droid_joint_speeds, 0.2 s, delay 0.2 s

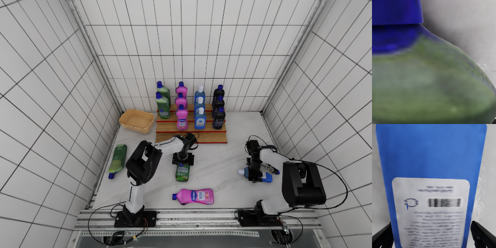R joints 0 88 44 -47 12 101, 224 -337 23, -3 -20 -98, -98 17 -1, 92. L joints -38 116 78 -50 2 -32, 291 69 17, 1 -2 -100, -11 -99 2, 79. Camera -120 54 889, 64 0 -76, 0 -100 -1

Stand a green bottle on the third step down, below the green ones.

[0.12, -0.17, 0.36, -0.51, 0.04, 0.11, 0.00, 0.00, -0.22, 0.22, -0.24, -0.08, 0.02, 0.31]
